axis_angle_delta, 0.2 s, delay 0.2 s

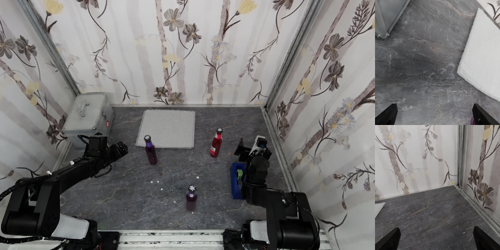R 358 -353 164, 97 -21 -9, -21 -97 -9, 94. L 366 272 70, 66 -11 -74, 35 -83 44, 94. Camera -125 -56 883, 63 -1 -77, 0 -100 1

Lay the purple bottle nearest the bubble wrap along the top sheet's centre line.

left position: -1.0 -3.5 1.0; rotation: -0.65 0.69 0.32 22.6
